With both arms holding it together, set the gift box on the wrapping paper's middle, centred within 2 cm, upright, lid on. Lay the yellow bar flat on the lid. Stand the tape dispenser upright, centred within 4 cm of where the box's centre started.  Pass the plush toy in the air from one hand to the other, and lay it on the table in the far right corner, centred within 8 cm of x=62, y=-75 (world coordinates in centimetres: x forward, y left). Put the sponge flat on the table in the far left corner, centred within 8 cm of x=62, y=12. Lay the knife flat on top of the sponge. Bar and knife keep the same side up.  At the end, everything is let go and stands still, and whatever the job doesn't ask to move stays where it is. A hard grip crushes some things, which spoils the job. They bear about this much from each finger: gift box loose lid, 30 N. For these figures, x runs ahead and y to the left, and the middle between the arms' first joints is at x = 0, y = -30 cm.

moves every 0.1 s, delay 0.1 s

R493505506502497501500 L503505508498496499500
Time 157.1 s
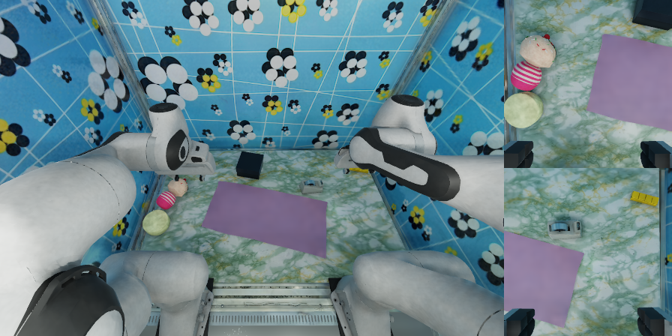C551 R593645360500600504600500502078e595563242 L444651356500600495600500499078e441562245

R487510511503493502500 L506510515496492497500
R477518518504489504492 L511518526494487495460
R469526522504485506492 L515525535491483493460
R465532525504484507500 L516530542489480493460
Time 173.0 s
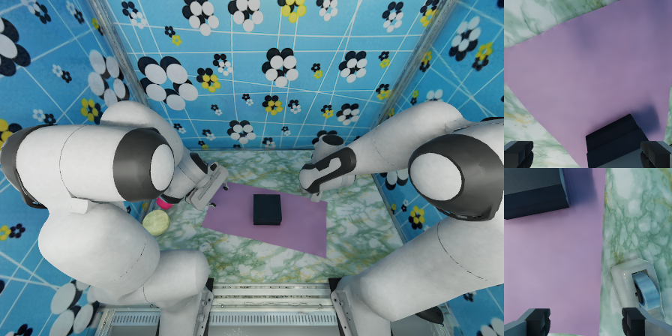C551 R567693375497600500520501598054e587559297 L465692363551584483555484582078e443558296

R541505523500499497500 L457495506511528506500
R541508524499499497500 L457495506511528505500
R541509525499499497500 L457496506510528505500
R540509526 L456496506510528506500
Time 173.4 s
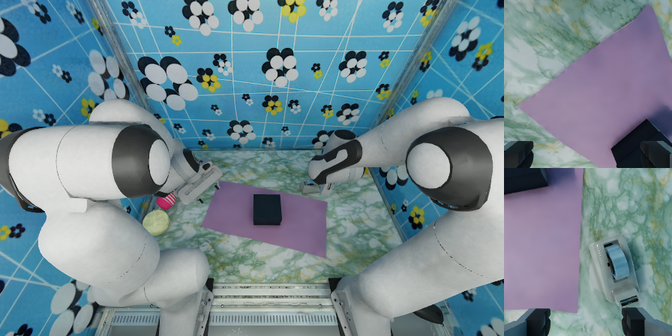C551 R579692382498600501521499598054e589559300 L454692365541589480574480564078e441558296

R540509526 L456496506510529506500
R539509526 L456496506510529506500
R539509526498501499500 L456497507511529506500
R538509527 L456497507511528507500
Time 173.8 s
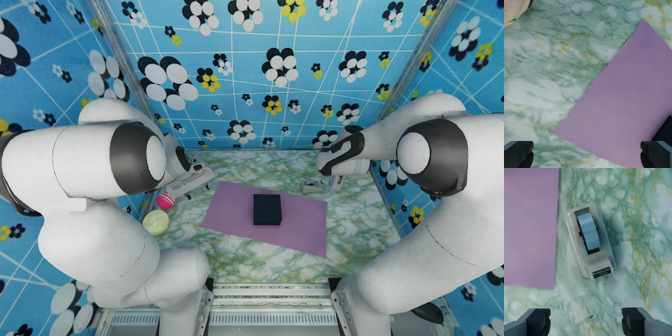C551 R591694390499600501520499598054e590562306 L442691367531593479589479541078e439558296

R538509527 L456497508511528507500
R538509527 L456497508511528507500
R539508527 L456497508511529507500
R539508527499501499500 L456498508511529507500
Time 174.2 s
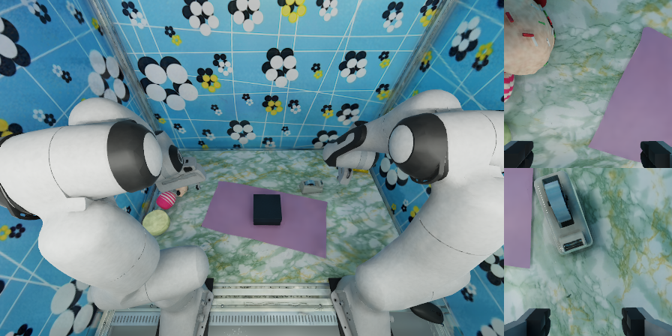C551 R603695397499600501521500598054e591565313 L430690369521596482597482516078e438558296

R539508528 L456498508511529507500
R539508528 L457498509511529507500
R539508528 L457498509510529508500
R540508528499501500500 L457499509510529508500
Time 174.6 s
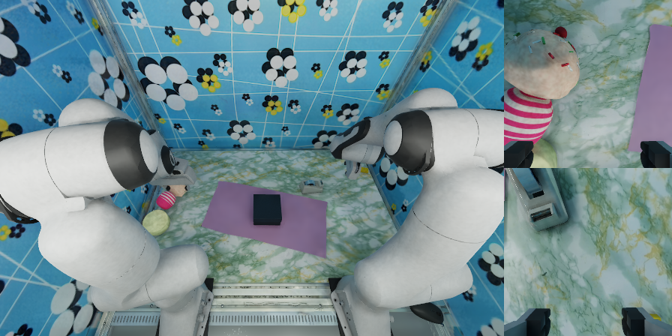C551 R615696405500600501522499598054e594568320 L418690372512599489599487489078e436558296

R540507529 L457499508510529508500
R540507529 L460500508509526507500
R538507528 L464502506508524506500
R526506522 L475504504505518505500
